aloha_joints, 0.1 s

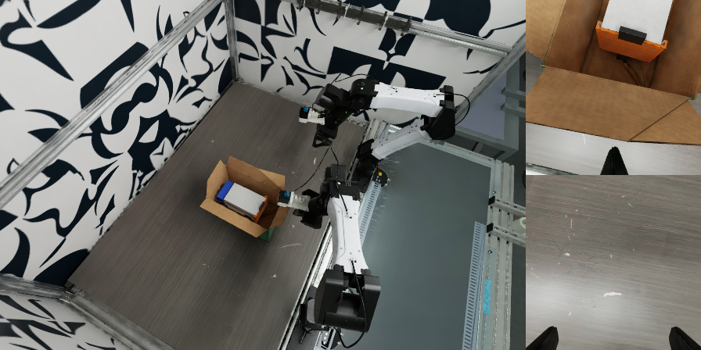R joints 9 60 54 -64 0 -2, 217 -268 159, 34 6 -94, 18 -98 0, 84. L joints -73 89 74 -70 -30 -86, 166 57 162, 49 8 -87, 25 -97 5, 0. Camera 127 384 944, 22 -45 -87, -90 -44 0
[-1.274, 1.549, 1.292, -1.220, -0.520, -1.496, 0.00, 0.151, 1.039, 0.943, -1.126, -0.006, -0.026, 0.91]

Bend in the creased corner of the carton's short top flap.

[-1.223, 1.536, 1.310, -1.220, -0.519, -1.434, 0.00, 0.151, 1.039, 0.943, -1.126, -0.006, -0.026, 0.91]
